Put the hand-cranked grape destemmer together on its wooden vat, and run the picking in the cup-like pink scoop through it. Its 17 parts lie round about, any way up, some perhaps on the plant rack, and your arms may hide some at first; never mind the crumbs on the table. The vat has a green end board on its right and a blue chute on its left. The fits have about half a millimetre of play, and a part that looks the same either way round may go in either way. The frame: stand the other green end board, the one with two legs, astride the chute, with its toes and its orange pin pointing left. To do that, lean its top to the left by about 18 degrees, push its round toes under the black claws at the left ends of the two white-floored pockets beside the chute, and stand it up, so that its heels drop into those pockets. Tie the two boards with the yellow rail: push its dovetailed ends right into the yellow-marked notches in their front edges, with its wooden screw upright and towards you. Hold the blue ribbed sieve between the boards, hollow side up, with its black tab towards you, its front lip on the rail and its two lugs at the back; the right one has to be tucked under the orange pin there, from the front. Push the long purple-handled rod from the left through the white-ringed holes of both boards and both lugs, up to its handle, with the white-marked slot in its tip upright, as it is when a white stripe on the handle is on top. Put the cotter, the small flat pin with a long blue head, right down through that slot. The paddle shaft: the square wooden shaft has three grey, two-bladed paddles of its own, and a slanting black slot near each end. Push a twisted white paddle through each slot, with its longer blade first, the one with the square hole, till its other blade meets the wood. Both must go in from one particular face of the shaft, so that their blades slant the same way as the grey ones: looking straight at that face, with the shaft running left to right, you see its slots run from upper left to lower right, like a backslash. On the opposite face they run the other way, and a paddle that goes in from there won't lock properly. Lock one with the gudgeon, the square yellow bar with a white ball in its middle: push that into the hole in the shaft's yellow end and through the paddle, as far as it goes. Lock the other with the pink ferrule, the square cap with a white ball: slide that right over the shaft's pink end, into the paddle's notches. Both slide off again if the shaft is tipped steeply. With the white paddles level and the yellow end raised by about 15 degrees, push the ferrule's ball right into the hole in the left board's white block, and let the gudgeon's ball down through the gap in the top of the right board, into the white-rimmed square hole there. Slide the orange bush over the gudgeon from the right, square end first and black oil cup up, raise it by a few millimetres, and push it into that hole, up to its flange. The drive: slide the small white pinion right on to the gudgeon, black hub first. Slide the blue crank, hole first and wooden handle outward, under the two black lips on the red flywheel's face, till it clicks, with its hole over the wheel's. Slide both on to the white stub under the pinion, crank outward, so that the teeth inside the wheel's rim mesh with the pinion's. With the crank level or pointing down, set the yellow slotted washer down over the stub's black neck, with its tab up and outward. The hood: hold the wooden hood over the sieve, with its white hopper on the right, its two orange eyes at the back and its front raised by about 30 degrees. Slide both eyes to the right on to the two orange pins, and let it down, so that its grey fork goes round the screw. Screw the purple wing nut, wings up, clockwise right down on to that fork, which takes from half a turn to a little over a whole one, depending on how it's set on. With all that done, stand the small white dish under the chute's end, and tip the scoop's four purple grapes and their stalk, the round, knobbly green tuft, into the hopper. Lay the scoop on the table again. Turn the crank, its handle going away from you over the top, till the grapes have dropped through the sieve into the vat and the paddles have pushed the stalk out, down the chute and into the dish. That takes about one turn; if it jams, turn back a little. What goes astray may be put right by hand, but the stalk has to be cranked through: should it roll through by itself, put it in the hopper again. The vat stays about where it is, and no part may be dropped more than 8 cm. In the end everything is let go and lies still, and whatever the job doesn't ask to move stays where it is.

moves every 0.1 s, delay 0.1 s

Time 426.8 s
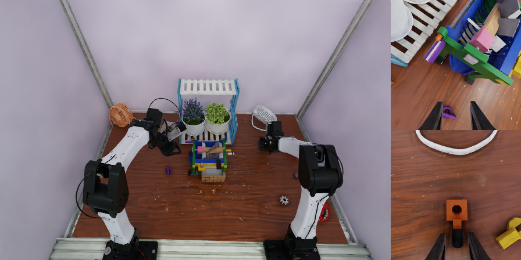C550 R593716403508584553599499487020 L481682375554582519553484417034

R500501500501499500489
R499502499500499500489
R499503497499499500489
R499503497
R499503497
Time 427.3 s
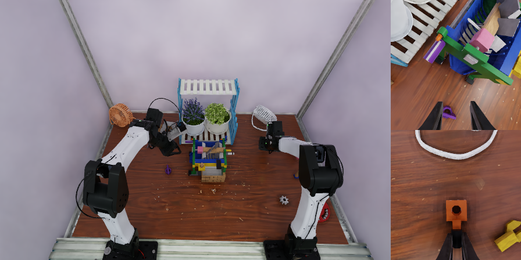C550 R594715404508583555599499487012 L481682375554582519553484417034

R499503497
R499503497
R499503497
R499502497
R499501498
hold
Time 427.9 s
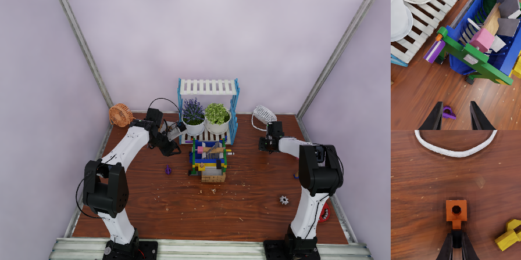C550 R594716404508584554599499487012 L481682375554582519553484416034

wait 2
R499494499 L504496497502501503500
R500488499 L507492494504502506500
R494477496497502504490 L516481487510504514500
R488466493494504508490 L521470482517506521500
R478461488487511516490 L525457478524507527500
R470457485484518523490 L524450479528506531500
R463459480479522528490 L520457481529504533500
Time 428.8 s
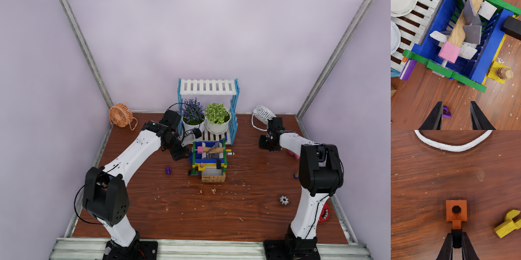C550 R592713402506588547599503483012 L492678368542588522543501410034

R459469471474523531490 L516467482529502535500
R459479464469524533490 L512481483529501536500
R459487460466525534490 L511487484530501537500
R459488459465526534490 L513496487531501536500
R460483461466526534490 L515504490532501536500
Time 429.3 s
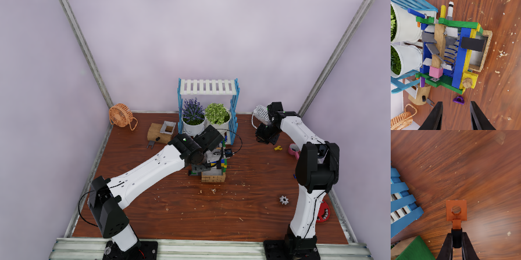C550 R578699397480595524582530451012 L509667353512586550513548413034

R460477464467526534490 L515508491531501535500
R459474467468526534490 L514506492531501532500
R459472469468526534490 L508499498527500525500
R459471471468526534490 L504492503523499517500
R459469473468526534490 L498485508518497509500
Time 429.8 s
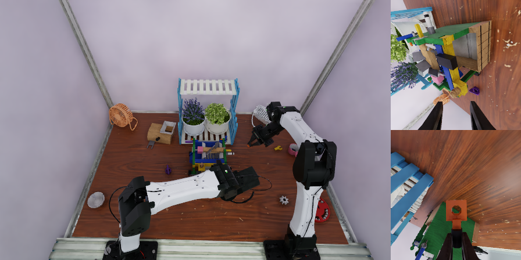C550 R563693386448585503550533420012 L520676344488569572479569431034

R457469473468525535490 L495483510513496504500
R459468473469524534490 L495486508510497503500
R460460477473524533490 L496490507508497502500
R468457486482520527490 L496492507507497502500
R473458492488515522490 L496493507506497502500
